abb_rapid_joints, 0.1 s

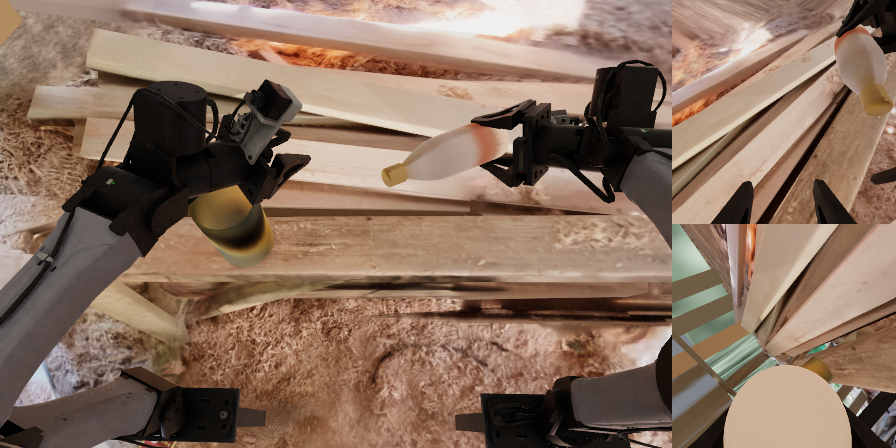R joints -4 91 66 -27 -52 69, 390 -190 188, 44 76 -48, -59 -17 -79, 62. L joints -23 74 63 -23 24 20, 336 90 253, 55 -66 -52, -80 -60 -8, 45. Camera -8 -5 763, 41 6 -91, 2 -100 -5
T_ROB_R: MoveAbsJ [-4.2,90.9,65.6,-26.6,-51.7,69.3], vmax, fine, tool0;
T_ROB_R: g_MoveTo 62.0;
T_ROB_L: MoveAbsJ [-22.8,73.8,63.2,-22.6,23.8,20.0], vmax, fine, tool0;
T_ROB_L: g_MoveTo 45.4;

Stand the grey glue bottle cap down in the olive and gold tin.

T_ROB_R: MoveAbsJ [0.7,91.8,73.6,-33.8,-44.1,68.6], vmax, fine, tool0;
T_ROB_R: g_MoveTo 21.9;
T_ROB_L: MoveAbsJ [-16.1,71.6,64.2,-27.8,30.6,23.4], vmax, fine, tool0;
T_ROB_L: g_MoveTo 46.2;
